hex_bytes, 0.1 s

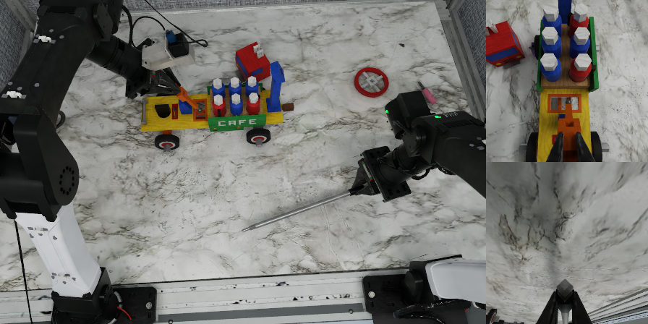R 232 731 239, -36 93 -7, 33 5 -94, 14. L -144 624 417, 63 77 2, 7 -4 -100, 12. Camera 790, -1 93 38, 100 1 0

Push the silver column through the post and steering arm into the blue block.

7F879977683F8237E9FFF8058017FD7F380D7FAFFF
